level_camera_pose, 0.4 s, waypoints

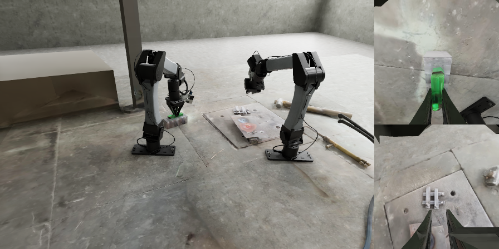R 355 531 1221, -3 80 59, 100 4 1, 29. L -61 614 1116, 5 100 -2, 54 -5 -84, 18. Camera 675, 0 52 85, 100 0 0
R589633555497580559600504501029 L485653529505600498554495416018

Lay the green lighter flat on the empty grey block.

R589633555497581559600503501030 L485655529504600496554494416045
